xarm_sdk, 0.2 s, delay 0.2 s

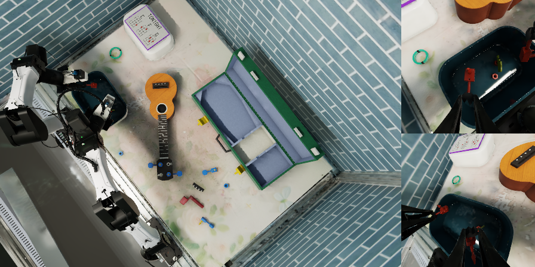R 178 254 133, 55 53 -64, 37 -85 -38, 21. L 157 397 108, 46 -34 -82, -60 -80 0, 21. Camera 307 -181 1269, 8 10 -99, 77 -64 0
right.set_servo_cartesian([177.8, 253.8, 133.3, -149.1, -41.6, 1.7])
right.set_gripper_position(194)
left.set_servo_cartesian([157.1, 397.1, 107.6, -179.7, -35.0, -37.0])
left.set_gripper_position(192)

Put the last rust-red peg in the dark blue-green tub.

right.set_servo_cartesian([178.0, 252.4, 133.4, -149.6, -41.3, 2.0])
right.set_gripper_position(339)
left.set_servo_cartesian([156.2, 397.8, 106.6, -179.7, -35.0, -37.0])
left.set_gripper_position(331)
